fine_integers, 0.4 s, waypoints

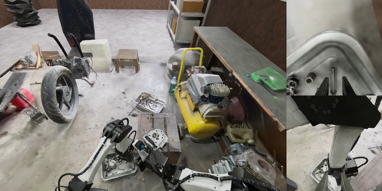R 188 45 444, 55 77 -33, 82 -58 0, 20. L 302 118 35, 21 -8 -97, -32 -95 1, 20. Camera -84 -14 1118, 70 5 -71, 8 -100 1
18837,4484,44387,-19586,-10151,-13912,1958,30162,11785,3548,30395,-4994,3436,1981

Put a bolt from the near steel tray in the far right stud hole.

18842,4490,44395,-19568,-10137,-13929,2041,28931,12497,2288,30509,-5157,3060,1896
